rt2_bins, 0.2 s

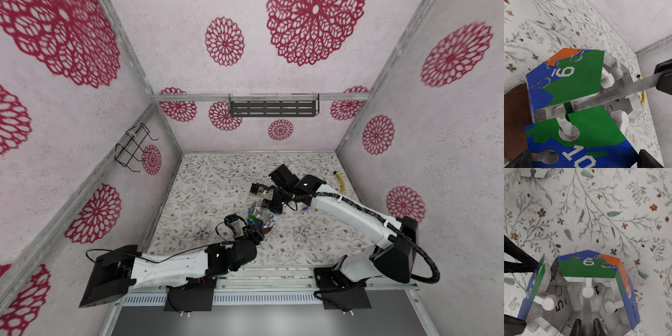R 238 8 197, 12 53 -84, 97 -22 0, 10. L 176 47 138, 81 -43 -38, -2 -68 73, 76. Camera -56 59 799, 64 0 -77, 0 -100 0

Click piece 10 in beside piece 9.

0 128 128 128 128 128 128 255 129 128 128 128 128 128 158
